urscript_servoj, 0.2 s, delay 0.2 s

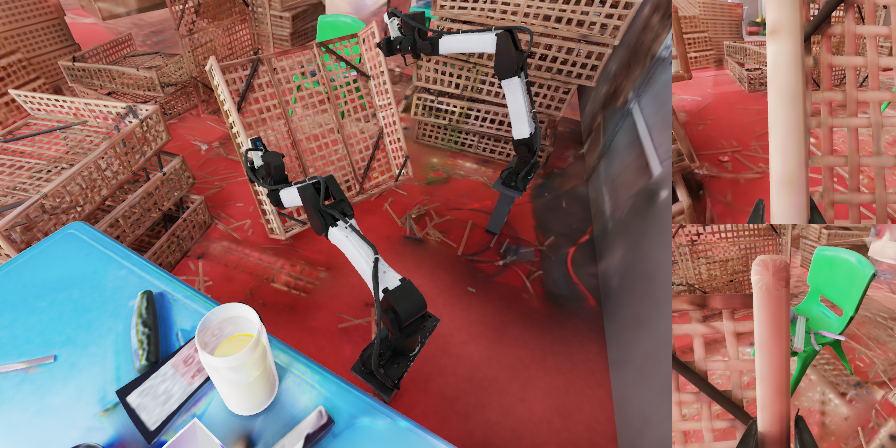R joints 2 120 108 -2 21 2, 631 -438 312, 92 -33 -22, -32 -94 4, 17. L joints -17 169 132 37 1 -2, 722 176 85, 95 -31 1, -31 -95 3, 17. Camera -121 790 738, 45 -57 -69, -78 -62 0
servoj([0.0325, 2.0968, 1.8897, -0.0387, 0.3739, 0.0428]) # right
rq_move(208) # right
servoj([-0.2968, 2.9481, 2.3093, 0.6400, 0.0139, -0.0387]) # left
rq_move(207) # left

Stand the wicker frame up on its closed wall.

servoj([0.0120, 2.1314, 1.8380, -0.0124, 0.3150, 0.0698]) # right
rq_move(255) # right
servoj([-0.2925, 2.9934, 2.3429, 0.6068, 0.0182, -0.0098]) # left
rq_move(255) # left
